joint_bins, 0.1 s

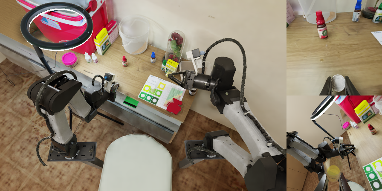R joints 9 51 33 -1 -58 29, 234 -127 251, 36 92 -17, 61 -36 -71, 19. L joints -27 109 16 71 3 2, 332 128 30, 80 -47 -37, -51 -86 -1, 22. Camera -147 -20 827, 46 1 -89, -1 -100 -1

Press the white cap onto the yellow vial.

128 128 128 128 128 128 14 128 126 130 129 136 139 47
